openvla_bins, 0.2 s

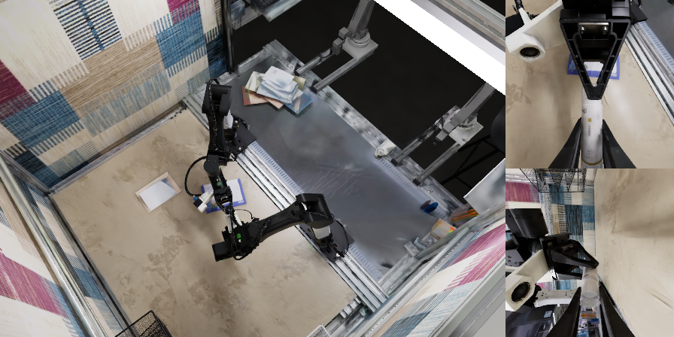R -89 167 1441, 35 90 -26, -5 30 95, 24. L -71 214 1425, -22 -24 95, 93 -33 14, 24. Camera 1491, 0 -45 -89

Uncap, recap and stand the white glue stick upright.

129 130 129 129 128 128 35 127 127 129 129 129 130 153
